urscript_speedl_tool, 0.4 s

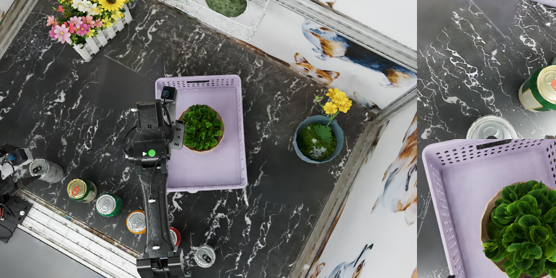R -97 1250 266, 15 88 44, 98 -7 -18, 44. L -463 1272 167, 64 71 30, 42 0 -91, 70. Camera 1483, 0 98 18, 100 0 0

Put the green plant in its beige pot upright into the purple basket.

speedl(in_tool([0.002, 0.000, -0.001, 0.01, 0.01, 0.00]), a=5) # right
rq_move(134) # right
speedl(in_tool([0.000, 0.000, 0.000, 0.00, 0.00, 0.00]), a=5) # left
rq_move(62) # left
